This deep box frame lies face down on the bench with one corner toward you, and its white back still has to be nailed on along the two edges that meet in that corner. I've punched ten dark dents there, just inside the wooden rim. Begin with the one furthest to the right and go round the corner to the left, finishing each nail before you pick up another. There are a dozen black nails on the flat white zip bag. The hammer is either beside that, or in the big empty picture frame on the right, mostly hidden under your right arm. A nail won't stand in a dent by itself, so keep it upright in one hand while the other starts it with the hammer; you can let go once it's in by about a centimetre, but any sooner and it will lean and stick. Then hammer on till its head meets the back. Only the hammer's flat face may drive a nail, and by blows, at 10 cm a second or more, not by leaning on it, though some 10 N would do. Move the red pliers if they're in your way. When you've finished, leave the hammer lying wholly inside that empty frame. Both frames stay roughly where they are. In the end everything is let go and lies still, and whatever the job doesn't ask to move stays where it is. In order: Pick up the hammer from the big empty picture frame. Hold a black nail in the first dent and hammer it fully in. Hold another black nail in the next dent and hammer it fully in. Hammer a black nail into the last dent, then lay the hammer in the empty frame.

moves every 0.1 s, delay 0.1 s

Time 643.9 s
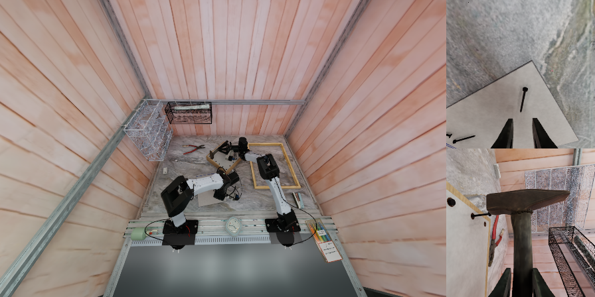C551 R498685406400504497496401512021 L501707324492600503468500405019

R505440509500506497490
R504460510502506499490
R504484511504506500490
R504510510504506500490
R503528511503506500490
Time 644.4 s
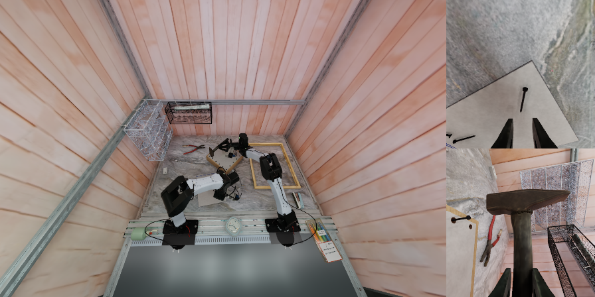C551 R498678405400505497494401514021 L501707324492600503468500405019

R503542511502506499490
R503552512501506499490
R503558511500506498490
R503556512501506499490
R500500500500500500490
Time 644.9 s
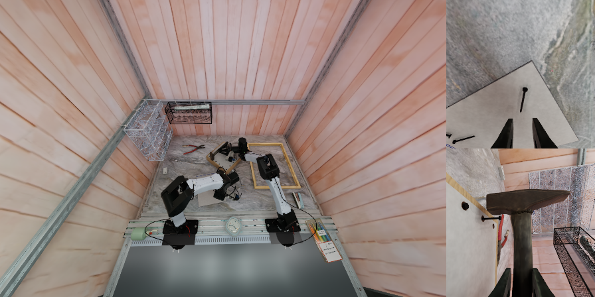C551 R498688405400504496496401510021 L501707324492600503468500405019

R500500500500500500490
R500502501496501498490
R500503501496501498490
R500503502496502498490
R502488506495503497490
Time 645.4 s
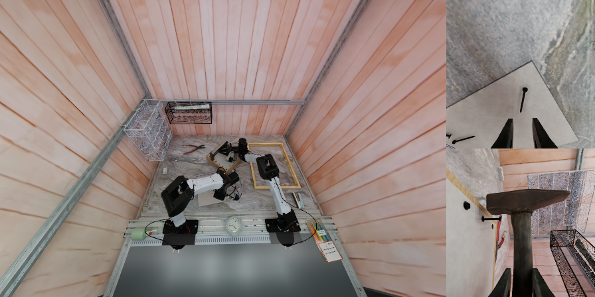C551 R498688404400503495497400507021 L501707324492600503468500405019

R503474509494505497490 L500500501
R504460511494506496490
R504460511495506497490
R505446515498508498490
R505438517501509499490
R506435519502510499490
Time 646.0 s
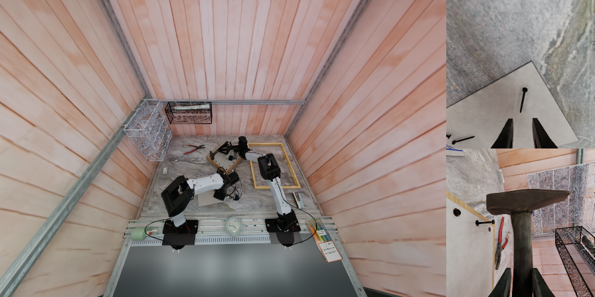C551 R498683405400507495493402517021 L501707324492600503468500405019

R506438517503510499490
R506451514503508499490
R505464511502507499490
R505473510502506499490
R505476509503506500490
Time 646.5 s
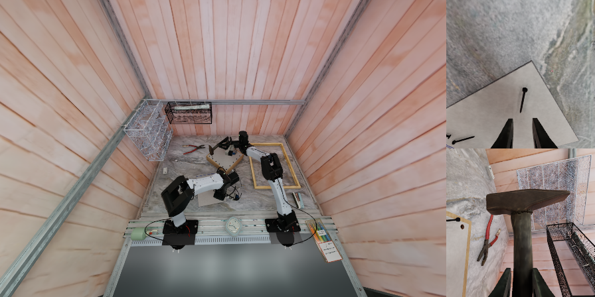C551 R498674406400508498492402519021 L501707324492600503468500405019

R505475509504506500490
R505473509505506501490
R504474508505505501490
R503476506505503501490
R502483504504502501490
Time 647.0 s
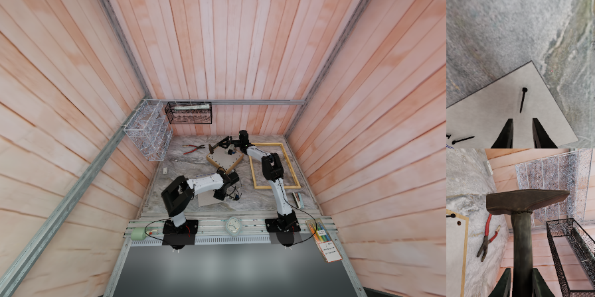C551 R498671408400508502492402518021 L501707324492600503468500405019

R501494501
R500504500
R499509499
R499509499
R499509499
R500509500
R500509500
R500509500
R499508500
R499508500
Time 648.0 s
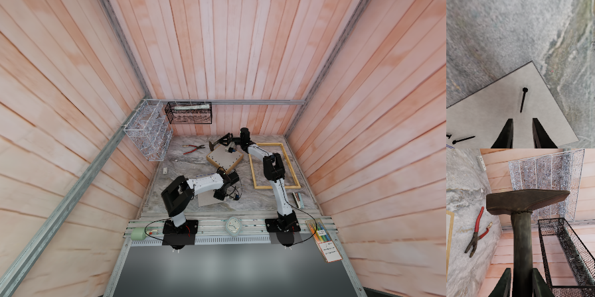C551 R499666409400507504494401514021 L501707324492600503468500405019

R500507500
R500507501
R500506501
R499504501
R499504501
R500504501
R500504501
R500504501
R499504500
R499503500
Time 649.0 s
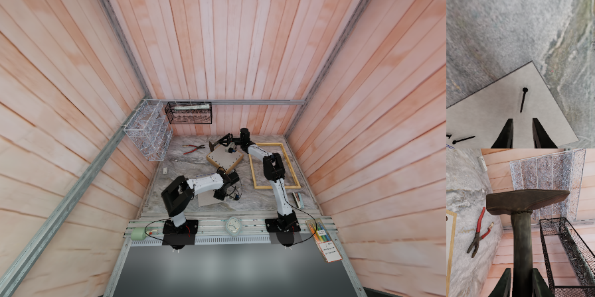C551 R499667409400507504493401515021 L501707324492600503468500405019

hold
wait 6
L500506500
L499511500
L499515499501500499500
L498516499
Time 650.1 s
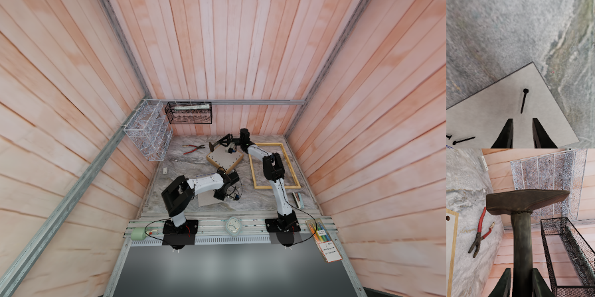C551 R499668409400508504493401515021 L501708324492600503468500405019

L498516498
L500514500
L500515501
L499515500
L499515500
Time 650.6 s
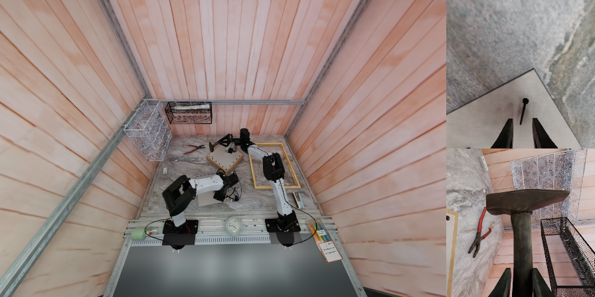C551 R499668409400508504493401515021 L501712324493600503468501405019

L499512499
L499509500
L499506500
L498505499
L498505499
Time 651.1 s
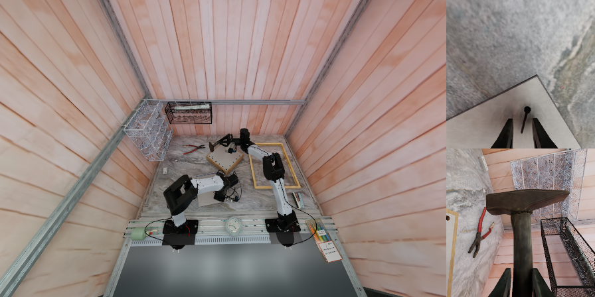C551 R499668409400508504493401515021 L501714324493600503468501405019

L498505499
L498505499
L498504499
L498503499
L498503499
L498503499
L498503499
L498503499
L498503499
L498503499
L498503499
L498503499
R500497499502499501490 L498503499
R500495497504498503490 L498503499
R500510497504498503490 L499503499
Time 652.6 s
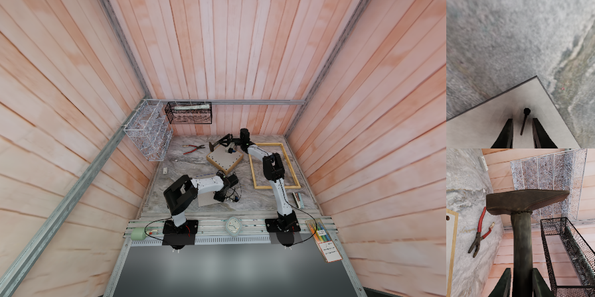C551 R499667409400507504494401514021 L501714324493600503468501405019

R499527497503498502490 L498503499
R499543498 L498503499
R499553499 L498503499
R499557499 L498503499
R500554498 L498503499
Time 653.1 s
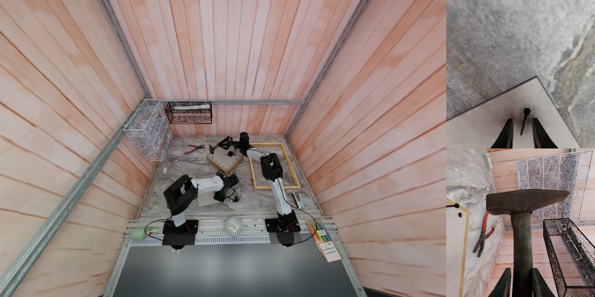C551 R499680409400506504495401512021 L501714324493600503468501405019

R500550498 L498503499
R500547498 L498503499
R500556498 L498503499
R500533498497500498490 L498503499
R500511499494501495490 L498503499
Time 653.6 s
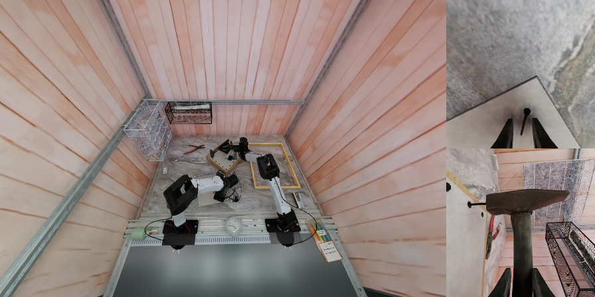C551 R499685408400500501500400504021 L501714324493600504468501405019

R501491499492501494490 L498503499
R501470499492502493490 L498503499
R502449499494502494490 L498503499
R502427499498502496490 L498503499
R501446500 L498503499
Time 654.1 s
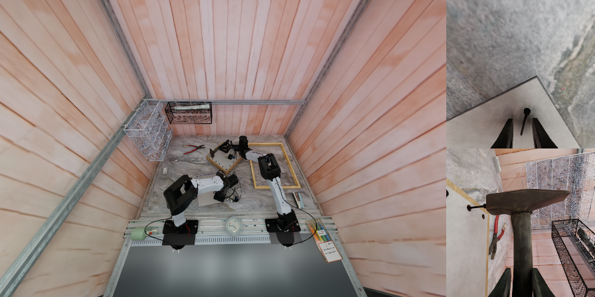C551 R499682408400507502494401516021 L501714324493600504468501405019

R501474500504501501490 L498503499
R501507500503500500490 L498503499
R500532500 L498503499
R500545500 L498503499
R499556500 L498503499
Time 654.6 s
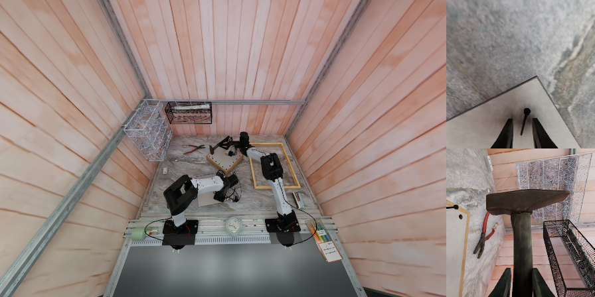C551 R499677408400505502495401511021 L501714324493600504468501405019

R500561501 L498503499
R500558500 L498503499
R500554500 L498503499
R500531499 L498503499
R501509499495502496490 L498503499
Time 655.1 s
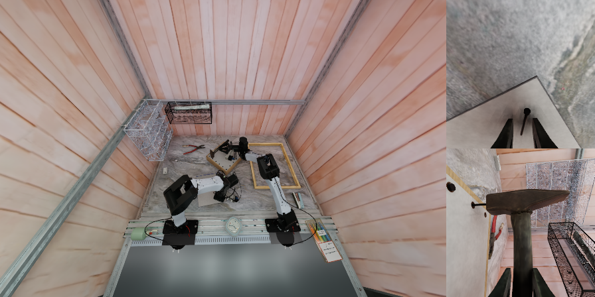C551 R499686408400501500499400505021 L501714324493600504468501405019

R501489500493502494490 L498503499
R502468500492502494490 L498503499
R502447499494502495490 L498503499
R501425499498502497490 L498503499
R501429500503501499490 L498503499
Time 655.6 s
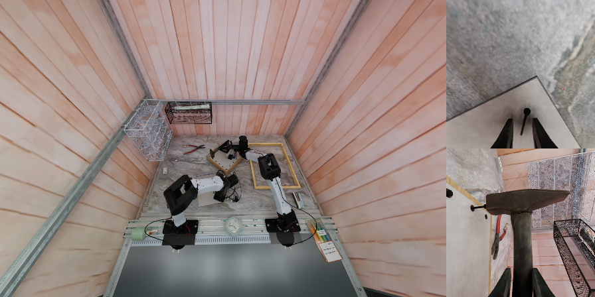C551 R499682408400508501493402516021 L501714324493600504468501405019

R501456500505501500490 L498503499
R501492499504501500490 L498503499
R501523499 L498503499
R501539500 L498503499
R500548501 L498503499
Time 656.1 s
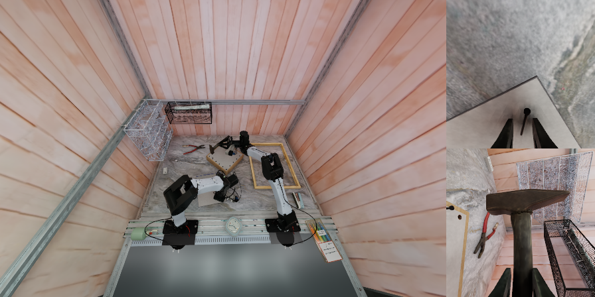C551 R499674408400507502493401512021 L501714324493600504468501405019

R499555502 L498503499
R499558502 L498503499
R500555502 L498503499
R500552501 L498503499
R501530500 L498503499
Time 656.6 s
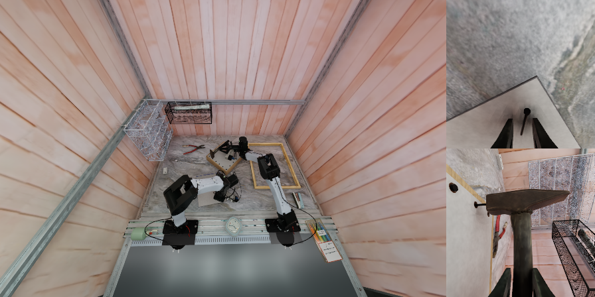C551 R499687408400504502496400509021 L501714324493600504468501405019

R501508500495501496490 L498503499
R501487500493502494490 L498503499
R501467499493502494490 L498503499
R501445499495502495490 L498503499
R501424500499501497490 L498503499
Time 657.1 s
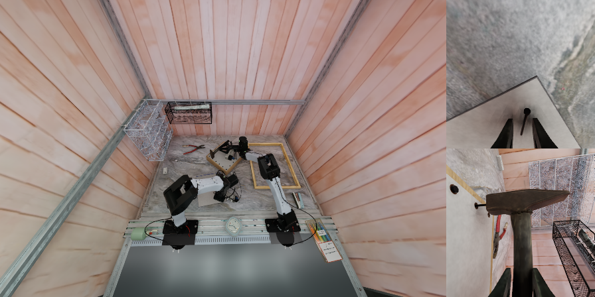C551 R499686408400508502493401515021 L501714324493600504468501405019

R501428500503501499490 L498503499
R501456500505501501490 L498503499
R501492498504500500490 L498503499
R501523499 L498503499
R500540499 L498503499
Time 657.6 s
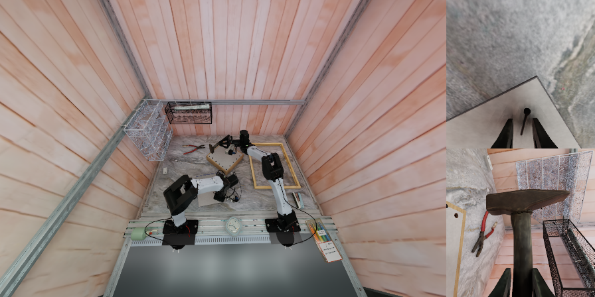C551 R499672409400508503493401512021 L501714324493600504468501405019

R500552500 L498503499
R499559500 L498503499
R500559500 L498503499
R500554500 L498503499
R500551500 L498503499
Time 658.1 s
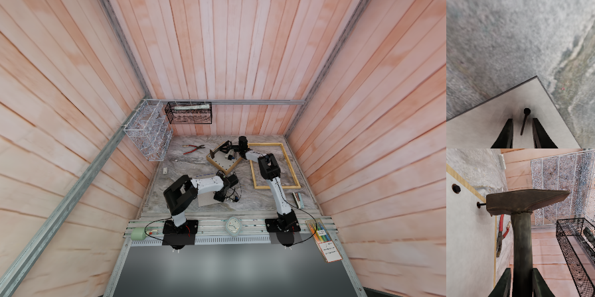C551 R499687409400508502493401512021 L501714324493600504468501405019

R501529499 L498503499
R501507499495502496490 L498503499
R501486499493502494490 L498503499
R502466499493502494490 L498503499
R502445499495502495490 L498503499
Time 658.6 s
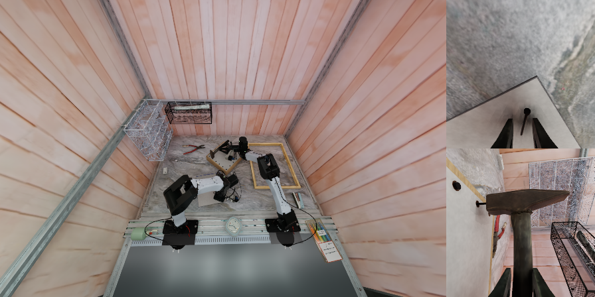C551 R499687409400507502493401511021 L501714324493600504468501405019

R501423499499501497490 L498503499
R500427499 L498503499
R500455499505500501490 L498503499
R501492497504500501490 L498503499
R500523497 L498503499
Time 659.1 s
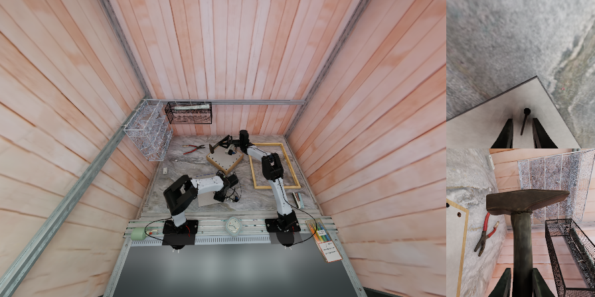C551 R499672409400509503492401512021 L501714324493600504468501405019

R500540498 L498503499
R500548500 L498503499
R499554501 L498503499
R499556500 L498503499
R499554500 L498503499
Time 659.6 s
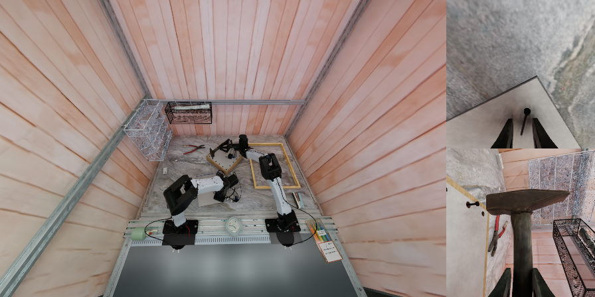C551 R499688409400509503491401513021 L501714324493600504468501405019

R500551500 L498503499
R500529499499500497490 L498503499
R501506499495501495490 L498503499
R501486499493502493490 L498503499
R501466499493502493490 L498503499
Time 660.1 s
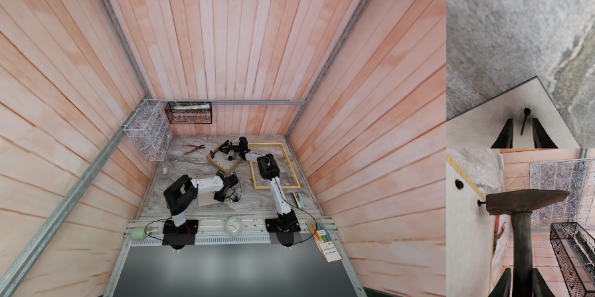C551 R499688409400506502494401508021 L501714324493600504468501405019

R501445499496502494490 L498503499
R500424499499501496490 L498503499
R499427499503500498490 L498503499
R500441497505500500490 L498503499
R500463494504499500490 L498503499
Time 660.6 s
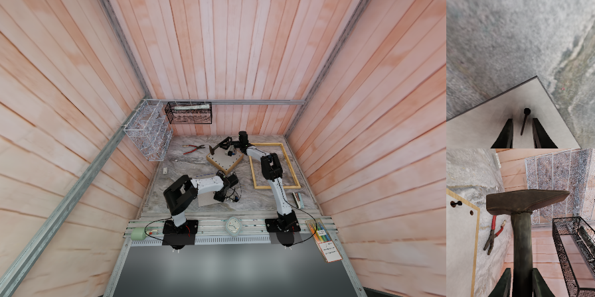C551 R499676410401512503489402514021 L501714324493600504468501405019

R500481495 L498503499
R499487495 L498503499
R499485496 L498503499
R499483497 L498503499
R499481497503499501490 L498503499
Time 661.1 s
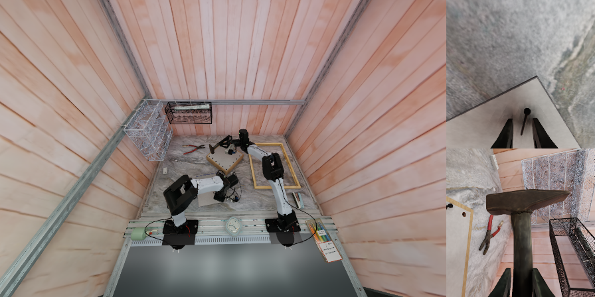C551 R499673409401514503487402515021 L501714324493600504468501405019

R499481498504500502490 L498503499
R499484498503500502490 L498503499
R499489498 L498503499
R499497499 L498503499
R499503500 L498503499
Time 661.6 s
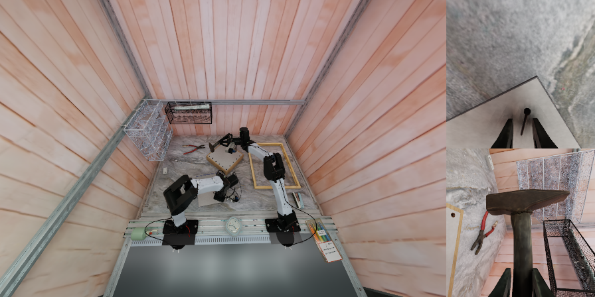C551 R499667409401512503488401511021 L501714324493600504468501405019

R499505501 L498503499
R500505501 L498503499
R500506501 L498503499
R500507501 L498503499
R500507500 L498503499
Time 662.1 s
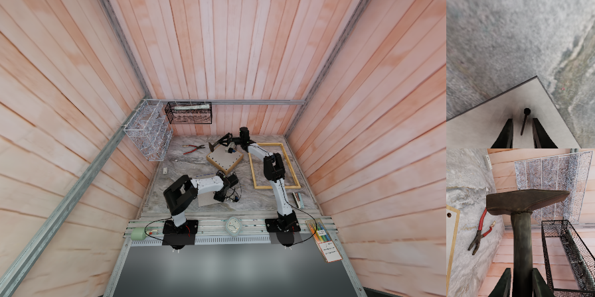C551 R499667409401511503489401511021 L501714324493600504468501405019

R500508500 L498503499
R500508500 L498503499
R500508500 L498503499
R499513499498499497490 L498503499
R498517498498499496490 L498503499
R498532498498499496490 L498503499
R498545499497499496490 L498503499
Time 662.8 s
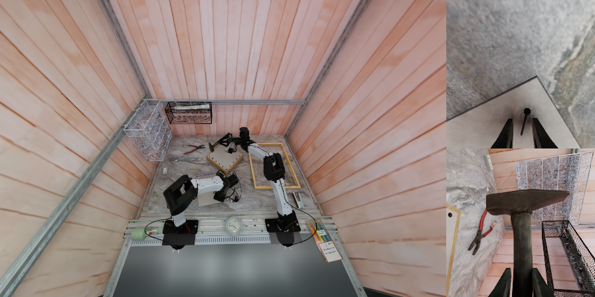C551 R499667408401512503489401510021 L501714324493600504468501405019

R499557500497500497490 L498503499
R499566502497500497490 L498503499
R499571503 L498503499
R499568503 L498503499
R499564502 L498503499
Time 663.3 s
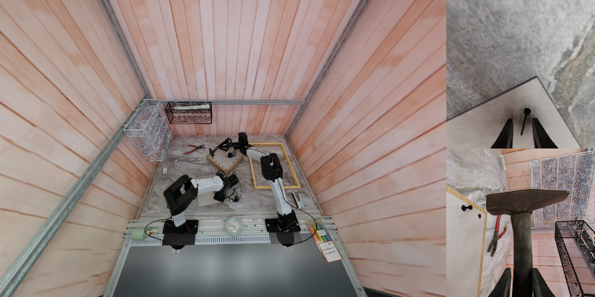C551 R499685408401515502486402514021 L501714324493600504468501405019

R499560501 L498503499
R500564501 L498503499
R501542499497500497490 L498503499
R503519499494502494490 L498503499
R504499499491503493490 L498503499
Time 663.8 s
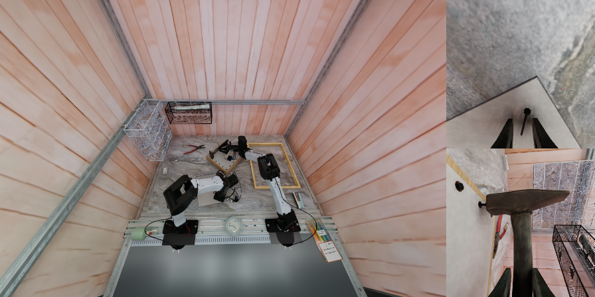C551 R498687408400509501491400505021 L501714324493600504468501405019

R504479499491503492490 L498503499
R504458499493502493490 L498503499
R503436499497501495490 L498503499
R501454500 L498503499
R501482499 L498503499
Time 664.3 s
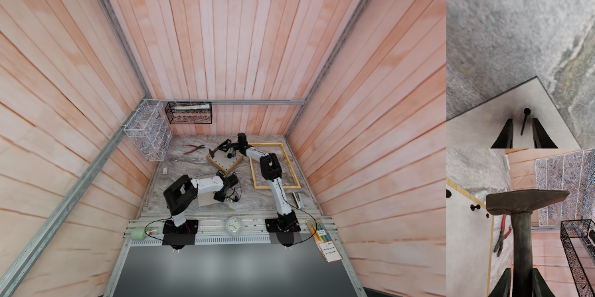C551 R498678409401516503485402514021 L501714324493600504468501405019

R502516498 L498503499
R501542499 L498503499
R501554499 L498503499
R500561501 L498503499
R500567501 L498503499
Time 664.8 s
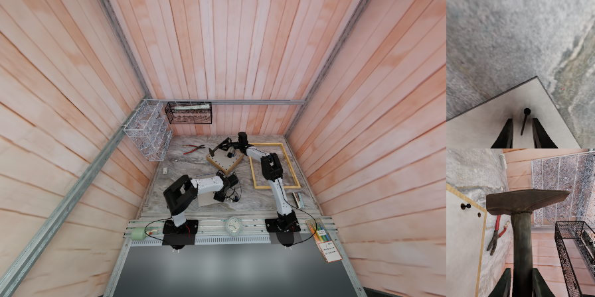C551 R498684408401515503485402511021 L501714324493600504468501405019

R500568501 L498503499
R501565501 L498503499
R502542499496501497490 L498503499
R503520499493502494490 L498503499
R504499499491503492490 L498503499
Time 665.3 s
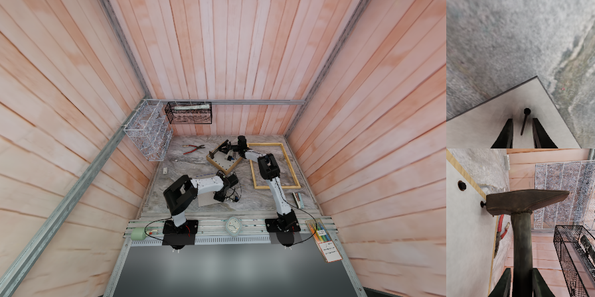C551 R498688408401510501490401504021 L501714324493600504468501405019

R505478499491503492490 L498503499
R504458499493502493490 L498503499
R503437499496501495490 L498503499
R502454500 L498503499
R502482498 L498503499
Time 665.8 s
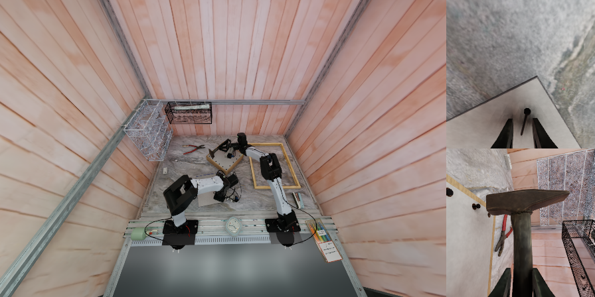C551 R498679409402518503483402514021 L501714324494600504468501405019

R502515497 L498503499
R502542498 L498503499
R501553499 L498503499
R501559501 L498503499
R500565501 L498503499
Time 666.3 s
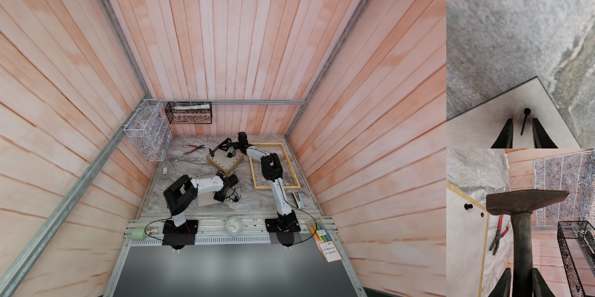C551 R498682408402517503483402512021 L501714324494600504468501405019

R501567501 L498503499
R501565501 L498503499
R503542499497501497490 L498503499
R504520499494502494490 L498503499
R505499499491503492490 L498503499
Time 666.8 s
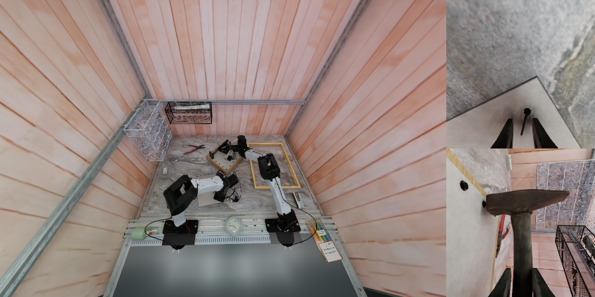C551 R497688408401512501488401505021 L501714324494600504468501405019

R505479499491503492490 L498503500
R504458499493503493490 L497503499
R503437499497501495490 L498503499
R502454499 L498503499
R502481498 L498503499
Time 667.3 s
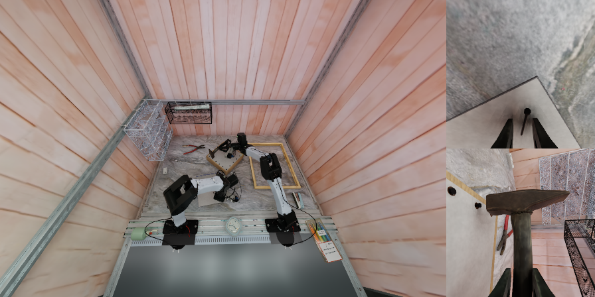C551 R498682409402519503481403515021 L501714324494600504468501405019

R502515496 L498503499
R502541497 L498503499
R501553498 L498503499
R500558500 L498503499
R500564501 L498503499
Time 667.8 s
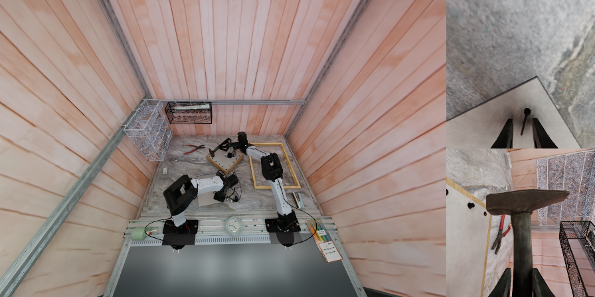C551 R499683408402519503482402512021 L501714324494600504468501405019

R501567500 L498503499
R501565500 L498503499
R502543499496500497490 L498503499
R504520498493502495490 L498503499
R505500498491503493490 L498503499
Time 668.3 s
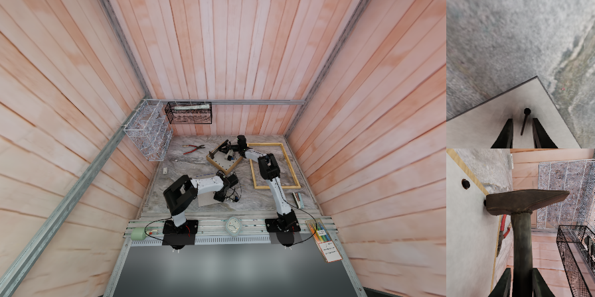C551 R498688408401513501487401504021 L501714324494600504468501405019

R505479498491503492490 L498503499
R504458498493503493490 L498503499
R503436498496501495490 L498503499
R502454498 L498503499
R502481497 L498503499
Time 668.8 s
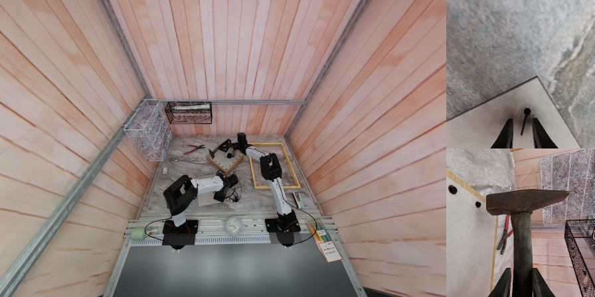C551 R498680409402520503480403514021 L501714324494600504468501405019

R502516495 L498503499
R501542496 L498503499
R501553497 L498503499
R500557500 L498503499
R499562501 L498503499
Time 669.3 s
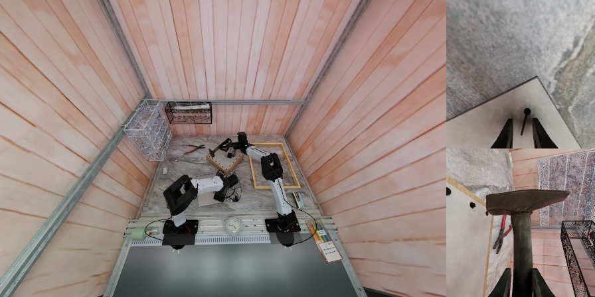C551 R499685408402520504481403512021 L501714324494600504468502405019

R500566500 L498503499
R500565499 L498503499
R502543498496500497490 L498503499
R504520498493502495490 L498503499
R504499498491503493490 L498503499
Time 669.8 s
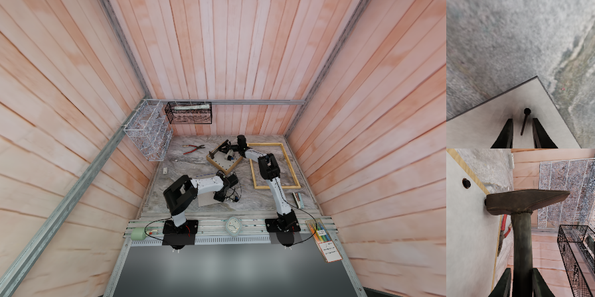C551 R498688409401514501486401505021 L501714324494600504468502405019

R504478497491503493490 L498503499
R504457497493502494490 L497503499
R503436497497501496490 L498503499
R502438498 L498503499
R502450497 L498503499
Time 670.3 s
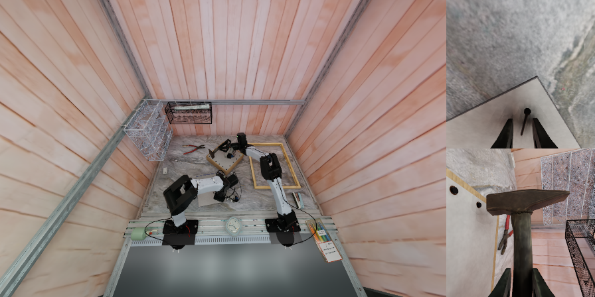C551 R498683409402521503480403515021 L501714324494600504468502405019

R502471495 L498503499
R502488496 L498503499
R501495497 L498503499
R501493497 L498503499
R501491498 L498503499
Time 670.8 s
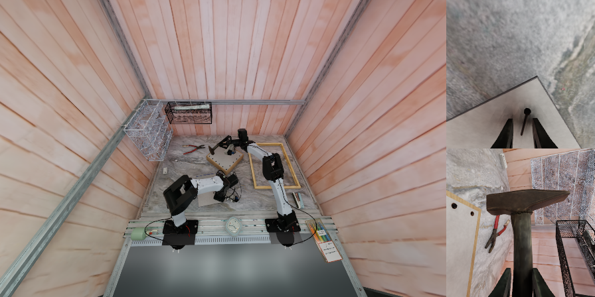C551 R499675408402521503480403514021 L501714324494600504468502405019

R500490499 L498503499
R500490499 L498503499
R500491499 L498503499
R500494499 L498503499
R500495499 L498503499
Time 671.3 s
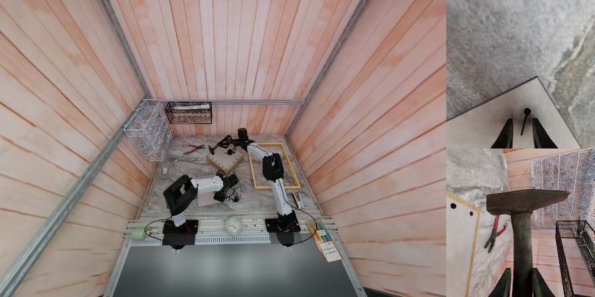C551 R499674408402521503479403513021 L501714324494600504468502405019

R500495499 L498503499
R500495499 L498503499
R500495499 L498503499
R500496499 L497503499
L498503499
L498503499
L498503499
